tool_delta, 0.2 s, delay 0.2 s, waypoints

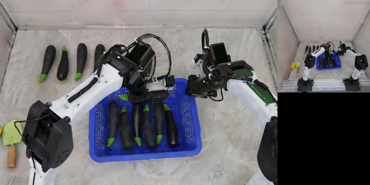R 178 783 378, -37 91 19, -93 -37 -5, 13. L 31 763 351, 39 92 4, -7 -1 100, 39. Camera 883, 0 90 43, 100 0 0

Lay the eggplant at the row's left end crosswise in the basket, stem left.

R500500500500500500494 L504500497501499500494
